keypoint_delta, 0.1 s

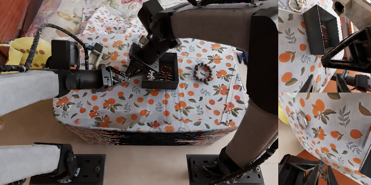R -30 473 322, -59 80 -11, 81 57 -16, 15. L -54 471 295, 83 48 29, 54 -83 -18, 39. Camera 565, 0 88 47, 100 0 0

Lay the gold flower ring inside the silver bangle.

R500500500504503499496497501 L506500509504497493500505496
